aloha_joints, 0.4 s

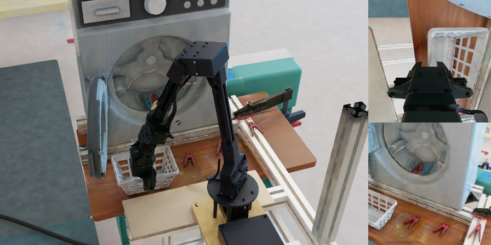R joints 46 13 55 -45 17 -2, 178 140 59, 25 -1 -97, 97 0 25, 26. Camera -645 296 915, 74 -22 -63, -29 -96 0
[0.807, 0.219, 0.957, -0.779, 0.301, -0.029, 0.53]

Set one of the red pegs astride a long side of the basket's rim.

[0.817, 0.122, 0.948, -0.559, 0.405, -0.093, 0.55]
